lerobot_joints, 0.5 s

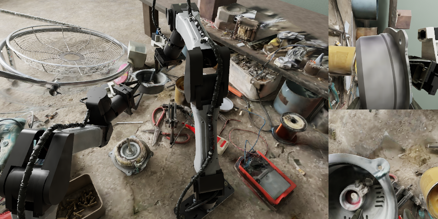R joints -24 120 123 -82 -20 -20, 424 -359 204, 30 23 -92, 0 -97 -24, 44. L joints -42 129 81 47 30 -93, 401 -243 187, 31 -95 -2, 6 0 100, 52. Camera -117 3 702, 55 -38 -74, -57 -82 0
{"right_j1.pos": -24.4, "right_j2.pos": 120.3, "right_j3.pos": 123.3, "right_j4.pos": -81.7, "right_j5.pos": -19.7, "right_j6.pos": -20.2, "right_grip.pos": 47, "left_j1.pos": -41.8, "left_j2.pos": 129.3, "left_j3.pos": 80.6, "left_j4.pos": 47.4, "left_j5.pos": 30.0, "left_j6.pos": -92.6, "left_grip.pos": 55}

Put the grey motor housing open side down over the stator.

{"right_j1.pos": -30.3, "right_j2.pos": 105.1, "right_j3.pos": 114.0, "right_j4.pos": -79.0, "right_j5.pos": -21.9, "right_j6.pos": -30.5, "right_grip.pos": 47, "left_j1.pos": -41.8, "left_j2.pos": 128.7, "left_j3.pos": 80.5, "left_j4.pos": 50.5, "left_j5.pos": 30.0, "left_j6.pos": -92.6, "left_grip.pos": 11}
